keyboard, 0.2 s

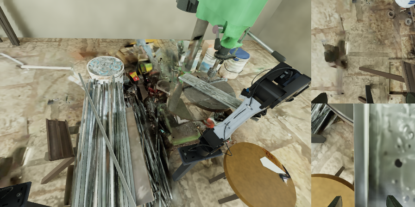R 572 541 471, -25 95 18, 60 0 80, 50. L -586 335 310, -12 89 44, 96 -1 28, 92. Camera 569, 10 75 65, 99 -14 0

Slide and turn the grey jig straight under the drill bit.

R> f1 x20
